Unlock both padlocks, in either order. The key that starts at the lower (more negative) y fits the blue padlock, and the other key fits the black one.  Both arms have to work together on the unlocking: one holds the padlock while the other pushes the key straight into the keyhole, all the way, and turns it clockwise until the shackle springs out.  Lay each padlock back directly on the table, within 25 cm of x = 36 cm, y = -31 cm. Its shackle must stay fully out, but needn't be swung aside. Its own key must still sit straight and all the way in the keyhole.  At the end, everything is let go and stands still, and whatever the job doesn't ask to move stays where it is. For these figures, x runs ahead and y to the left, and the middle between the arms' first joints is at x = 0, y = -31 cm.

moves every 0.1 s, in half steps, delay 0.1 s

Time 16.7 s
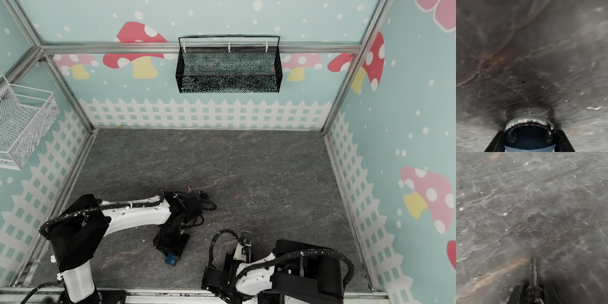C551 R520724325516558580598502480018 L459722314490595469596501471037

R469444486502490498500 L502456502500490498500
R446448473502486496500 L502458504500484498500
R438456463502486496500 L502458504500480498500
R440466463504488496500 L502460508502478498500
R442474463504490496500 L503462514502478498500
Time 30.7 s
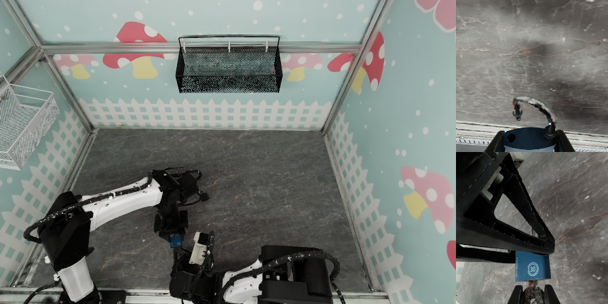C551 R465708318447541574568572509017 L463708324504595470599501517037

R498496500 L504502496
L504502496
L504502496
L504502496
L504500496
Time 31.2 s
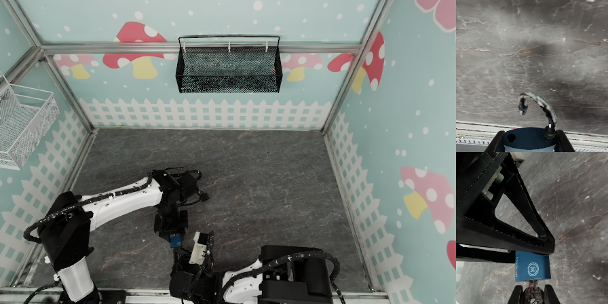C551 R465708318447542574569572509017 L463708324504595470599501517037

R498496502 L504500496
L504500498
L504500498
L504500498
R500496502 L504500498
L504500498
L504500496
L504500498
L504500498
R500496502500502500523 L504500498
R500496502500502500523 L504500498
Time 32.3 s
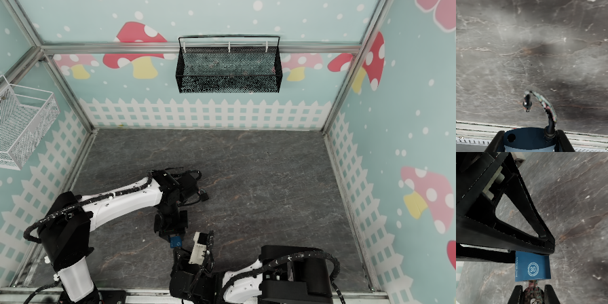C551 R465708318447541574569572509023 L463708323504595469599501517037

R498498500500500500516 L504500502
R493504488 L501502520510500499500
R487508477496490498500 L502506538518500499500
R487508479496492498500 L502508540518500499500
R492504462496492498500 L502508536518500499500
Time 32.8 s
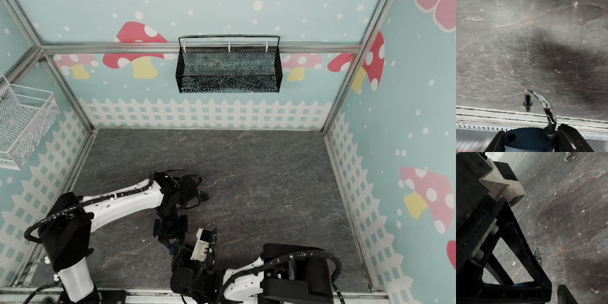C551 R466706321450539577568573507039 L464707319505593462599501517037

R495500446496492498500 L502506532516500501500
R506494432498496496500 L499502524512500501500
R516484427 L501500518508500500500
R517486451500504492500 L503518510
R523496479501506482500 L502534504
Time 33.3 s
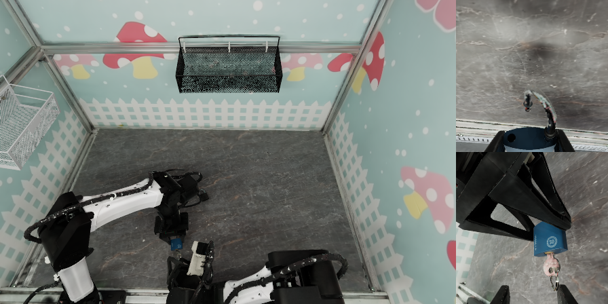C551 R464703306443540572566574512039 L464708323505595469599500517037

R524506497502506470500 L502552498
R526508499504504462500 L498564494498500500500
R524506497506504456500 L500564502
R526506493505502454500 L505562512496498502500
R528508492505500452500 L507556516
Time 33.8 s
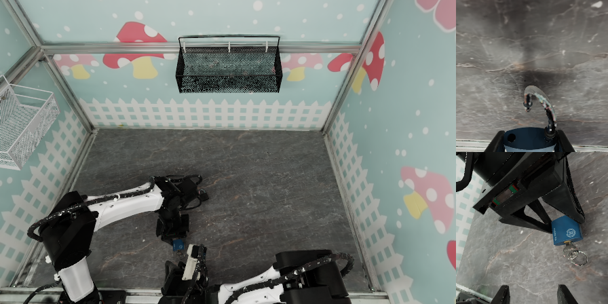C551 R464701305450546573576564511039 L464715324507596471599498517037

R534516494505500448500 L507550512
R536522494507500444500 L504538506
R534524492507500444500 L504530502
R536524490505498444500 L502522500
R538522492505498444500 L500518496
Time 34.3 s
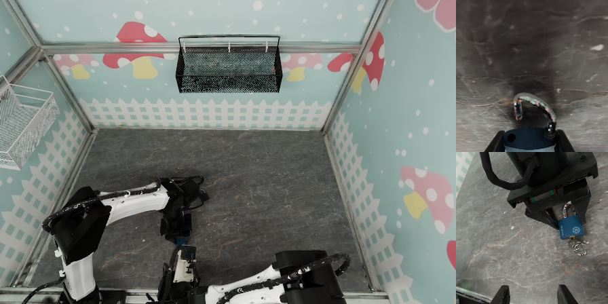C551 R464698303461555574589544514039 L466721327507596472598498518037

R536520492505498444500 L500516494
R536520490505498444500 L500514494
R535520488505498442500 L498514494494500502521
R537520488503498442500 L498514494494500502521
R537520490503500446500 L500512494494500502513
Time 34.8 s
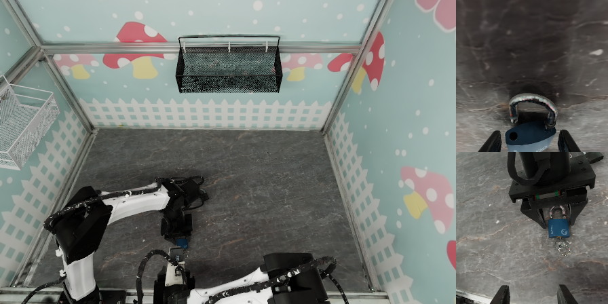C551 R464697301473560575596523516039 L466722327507596471598498518051

R540520492501500452500 L500508494
R540522494500500462500 L502504496
R538522496500500470500
R532522498501500476500
R526522497499502480500
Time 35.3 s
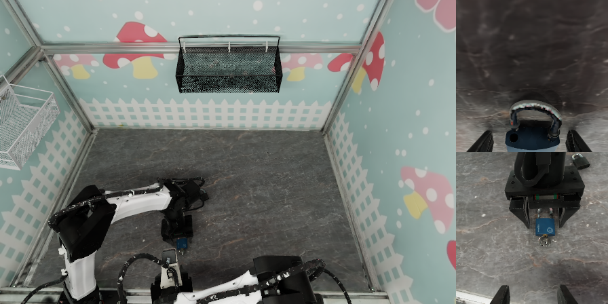C551 R466696301482563576598508517039 L465723326506595470598500518057

R524522497499502482500
R522522497499502484500
R520518497499500486500
R514510499500500492500
R510506499
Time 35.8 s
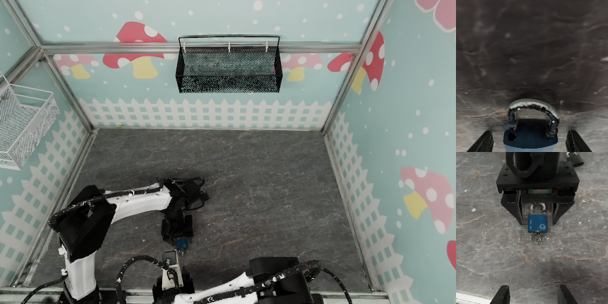C551 R468698300486564576599502517039 L466723326506595469598499518057

R506506502
R504504502
R504504500
R504504502
R502504502
hold
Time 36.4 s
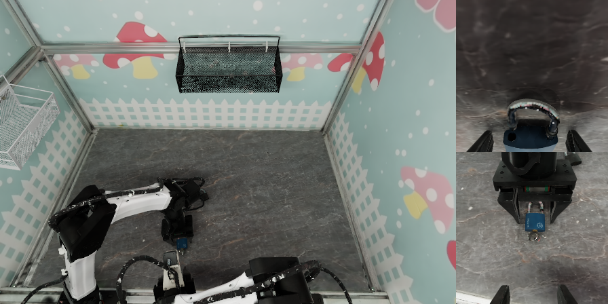C551 R469699300487564575599500517039 L466723326506595469598499518057

hold
hold
R509504518500502500500 L500478500
R516508535502504500500 L500460500
R527510559 L500448498504502502500
R528502577502506506500 L498444494508502502500
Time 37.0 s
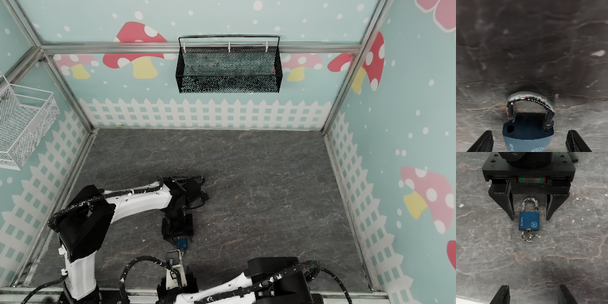C551 R472702302490564576599497516039 L466721327506595469598499518057

R515486557503504510500 L494454492508502502500
R507482556503502512500 L501450514514498503500
R509488562505500512500 L508446538518492503500
R511490553505500510500 L506456536516492503500
R509486556505502510500 L507464548516490505500
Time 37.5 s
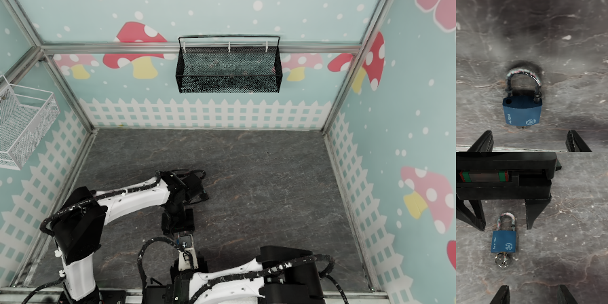C551 R480706316495564577599495511039 L469712330507597475598497518057

R501482552505500512500 L507472556517488509500
R505486554505500510500 L514472567519486511500
R513488561505502510500 L514482579519484511500
R509488562505500512500 L509488582519484513500
R505488558505500512500 L506490578517484513500
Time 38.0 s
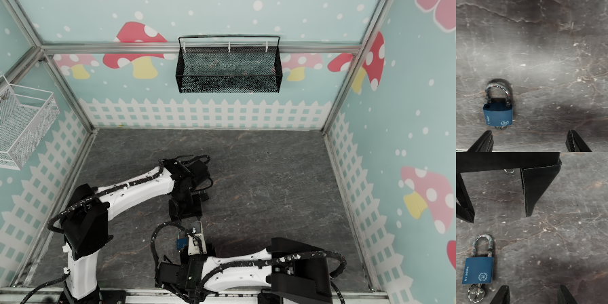C551 R485707326497563578600495508039 L474707342507599485597497524057

R503488560505498512500 L508490580519484513495
R501488562505498514500 L511492584519482513495
R503490558505498514500 L510494580519484513500
R499490556507498514500 L506500578519484513500
R491490553507498514500 L502504570517484513500
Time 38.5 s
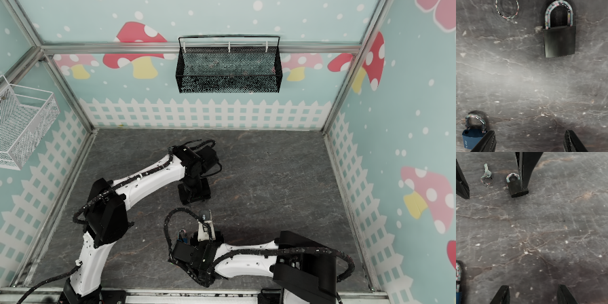C551 R490710335499563578600494506039 L480706356504600495595497530053

R489490549507498516500 L501504562517486511500
R488490545507498514500 L499504554515486509500
R488492535505498512500 L494502542513488509500
R486494529505498512500 L494506536510490507500
R483496527505498510500 L494510530510492507500
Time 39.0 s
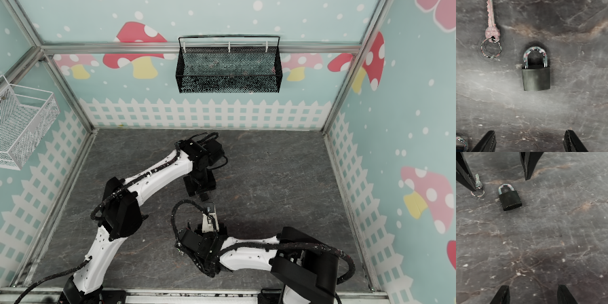C551 R492711342498562579600497505039 L483707366501600502593498535053

R487500525505500510500 L493512526510492507500
R487500523505500510500 L493512526510492505500
R489498523505500510500 L496510530512492505500
R487498523505500510500 L500510532512492503500
R487498523505500510500 L502510534514492503500
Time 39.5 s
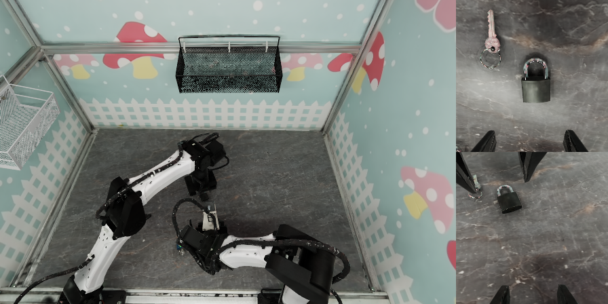C551 R492713344498561579600497505039 L482710368498600503593500537053

R487494519505500510500 L502506530512494501500
R487492517505500510500 L499502524512494501500
R487488515505500510500 L499498522510494499500
R489488515505500510500 L499496522510496499500
R489488513504500508500 L497496520510496501500
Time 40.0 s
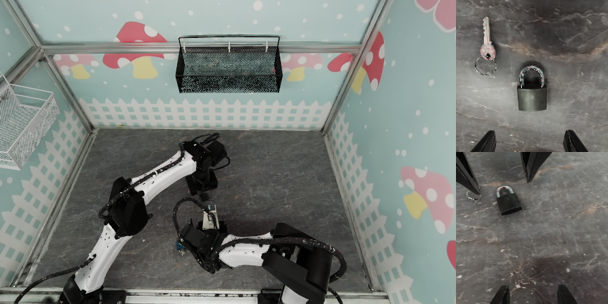C551 R492714345498561579600497505039 L483711369498600505592500538053

R489490513504500508500 L497496520510496501500
R491490511502500508500 L497496518508496502500
R492492508502500506500 L499498512506496500500
R494494504 L500498508
R494496502
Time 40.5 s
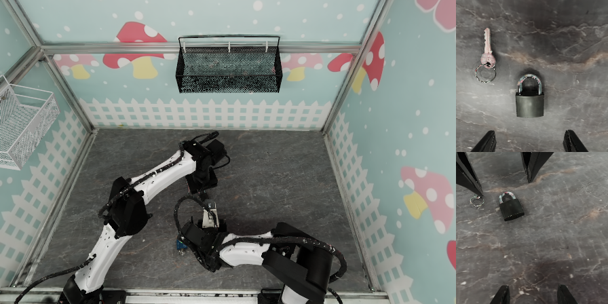C551 R491713347496560580600500505039 L483711372497600509592499540053

R496498500
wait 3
L498516498492500496500
L498534498484500495500
L498534498486500495500
L500542496482500493500
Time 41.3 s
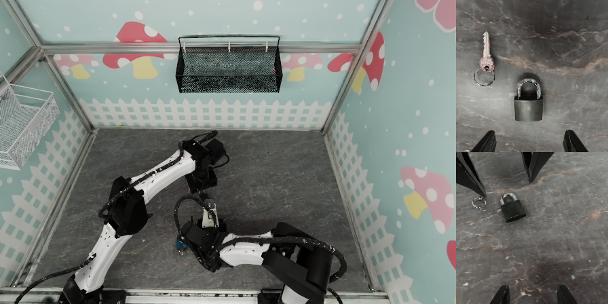C551 R491713347496560580600501505039 L482714373498600506591499542053

L506536492483502491500
L508534492483502491500
L508532492485502491500
L506530492483502491500
L508526494483504491500
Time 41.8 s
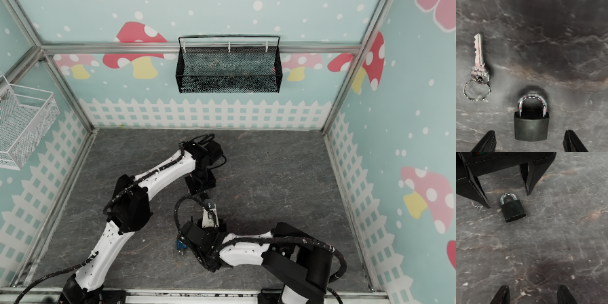C551 R491713347496560580600501505039 L482719373501600499590500544053

L506524494483504491500
L506524492483502491500
L501514486486502495500
L503508488488504495500
L503506488490504497500
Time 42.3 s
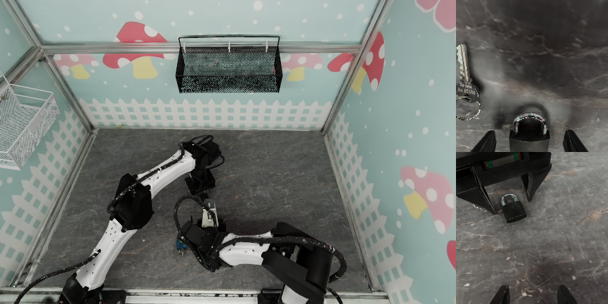C551 R491712347496560580600501505039 L481722374504600495590499545053

L503504488492504496500
L501506486492504498500
L499506486492504498495
L499506486492504498495
L499506488492504498490
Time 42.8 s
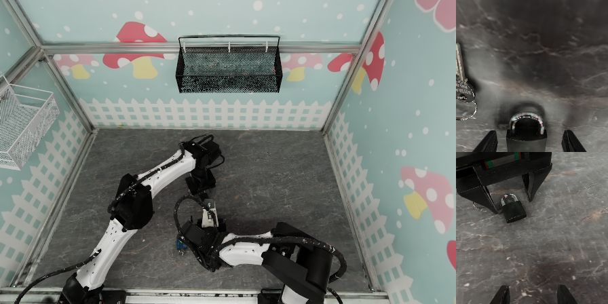C551 R491712347496560580600501505039 L482722374504600494590499544049

L499506488492504498490
L499506488494502500490
L500504492494502500490
L500502494496500500490
L500502496498500500490
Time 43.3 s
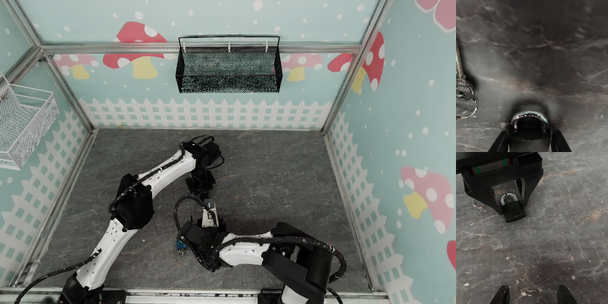C551 R491712347496560580600501505039 L482723373505599491590500543032

L500500498500500500490
L500500498500500500495
L500500498500500500495
L500500498500500500495
L500500498500500500505
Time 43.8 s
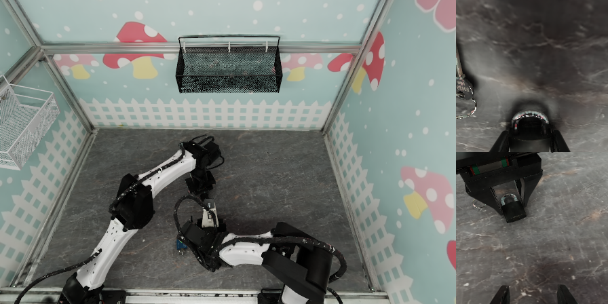C551 R491712347496560580600501505039 L482723373505599491590499543031

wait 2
L500484498504500502500
L502468496508500504500
L482450497506494504500
L462434498506488502500
L436430498506482502500
L420428502508478498500
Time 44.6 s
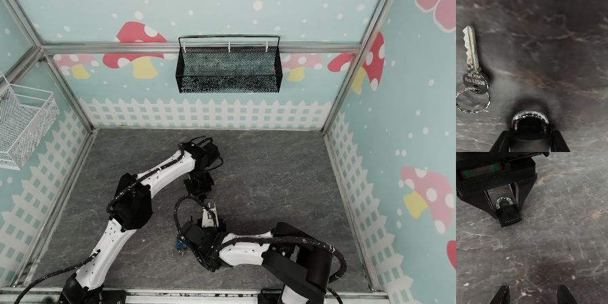C551 R491712347496560580600501505039 L479722370503599488590503544031

L413432515512476495500
L415446521514476493500
L421460518516476493500
L425470514514478493500
L427474516514478493500
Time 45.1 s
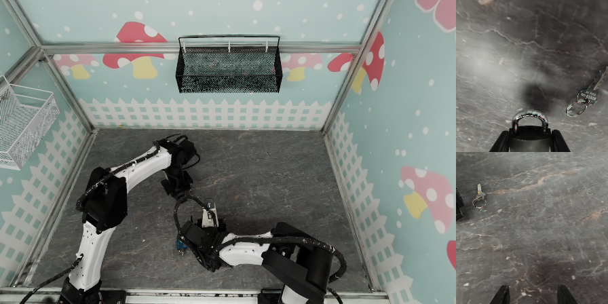C551 R491712347496560580600501505039 L457718367503599485582506557031

L427476520516478493500
L431480520516480493500
L453478521516486493500
L467482522516488493500
L475486523516490495500
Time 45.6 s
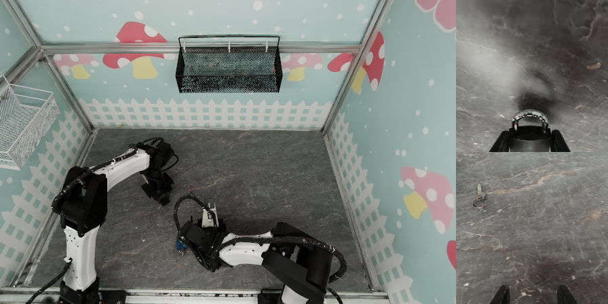C551 R491712347496560580600501505039 L444719366505599486574505567031

L475488517514492495500
L477486519514492495500
L487484523514494495500
L499484524514498495500
L505486524514500495500
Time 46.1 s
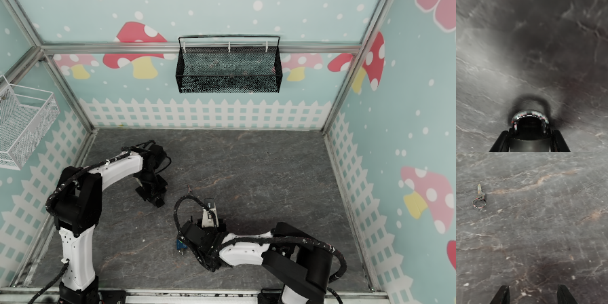C551 R491712347496560580600501505039 L438722366506599487571505570031

L505490520512500497500
L505488516510500497500
L503494516510500497500
L505498516510500497500
L505500516510500497500
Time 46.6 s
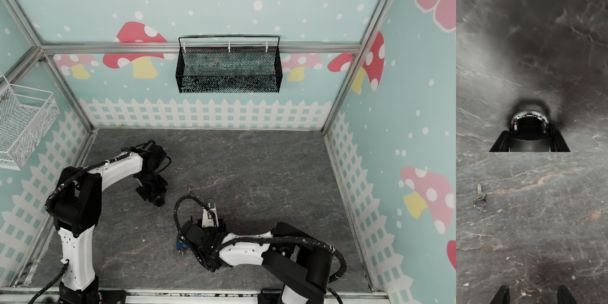C551 R491712347496560580600501505039 L439723367507599489571503571031

L505500516508500498500
L505500516508500498500
L503500516508500498500
L505500516508500498500
L505500516508500498500
L505500516508500498520
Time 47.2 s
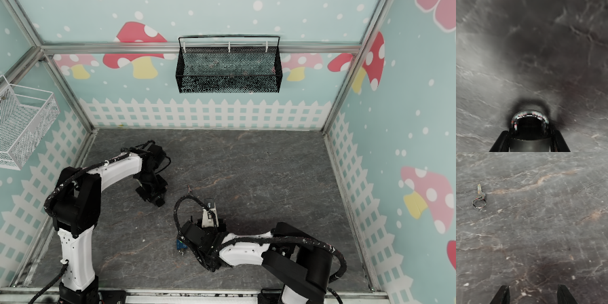C551 R491712347496560580600501505039 L439723367507599490571502571031

L503500514506500498520
L501498510504500500513
L498494502
L498494498
L498494498
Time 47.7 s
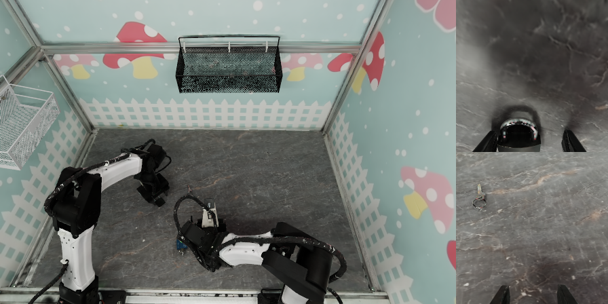C551 R491712347496560580600501505039 L439724369509599494571498571050

L498494498
L498494498
L498494498
L500496500
hold
hold
